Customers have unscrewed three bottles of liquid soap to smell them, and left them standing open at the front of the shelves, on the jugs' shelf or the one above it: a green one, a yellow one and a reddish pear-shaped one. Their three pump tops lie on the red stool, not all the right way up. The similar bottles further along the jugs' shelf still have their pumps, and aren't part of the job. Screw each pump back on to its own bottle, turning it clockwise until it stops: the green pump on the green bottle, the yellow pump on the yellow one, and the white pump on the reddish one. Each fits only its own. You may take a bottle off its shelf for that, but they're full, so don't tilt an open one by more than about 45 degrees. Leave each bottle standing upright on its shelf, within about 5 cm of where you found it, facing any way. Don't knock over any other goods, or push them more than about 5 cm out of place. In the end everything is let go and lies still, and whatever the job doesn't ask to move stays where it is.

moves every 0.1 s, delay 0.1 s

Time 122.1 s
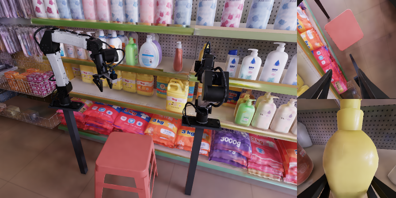C530 R583594528519500598598498481079 L438621480511597477433490427061

R500502499495500501500
R499505491489500502500
R497505483485500503500
R494510468477500504500
R493522458469500506500
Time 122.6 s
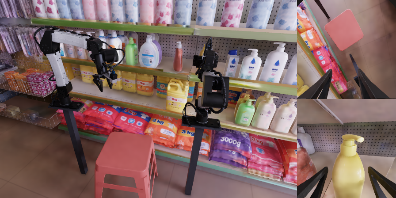C530 R582582524519489598598498480094 L438621480511597477433490427061

R492536457463500507500
R493549459460500507500
R495559471460500507500
R496562477463500507500
R497557485469500506500
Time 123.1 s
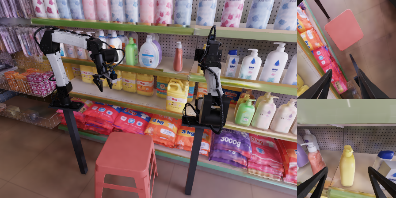C530 R580573509520502598598498480094 L438621480511597477433490427061

R498550488475500505500
R498542491480500504500
R498536491483500503500
R498533492484500503500
R499532492485500503500
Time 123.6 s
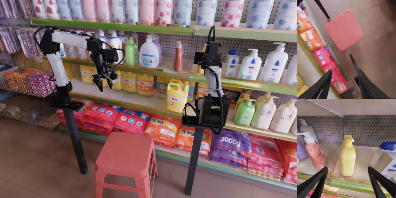C530 R579579508519513597598498481094 L438621480511597477433490427061

R500530493485500503500
R499526494487500503500
R499523495489500502500
R498521497490499502500
R499518497492499502500
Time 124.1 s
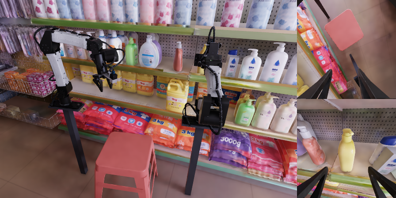C530 R580582506520520596598498480094 L438621480511597477433490427061

R498513498494499501500
R498508500497499501500
R497503501
R499501501
hold
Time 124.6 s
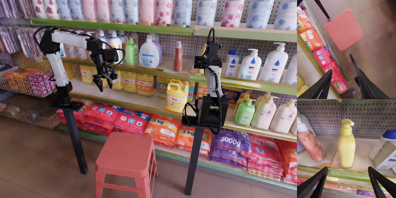C530 R580586506520526594598498480094 L438621480511597477433490427061

hold
hold
hold
hold
hold
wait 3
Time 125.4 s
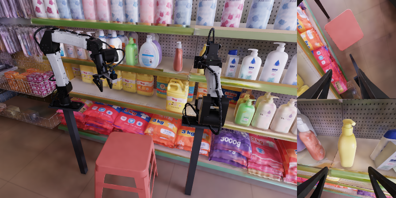C530 R579586506519526595598498481094 L438621480511597477433490427061

hold
hold
hold
hold
hold
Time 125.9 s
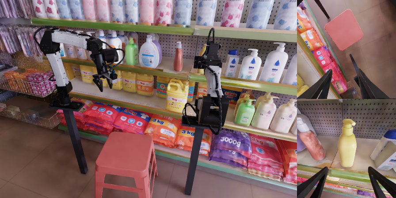C530 R579586506519526595598498481094 L438621480511597477433490427061

done
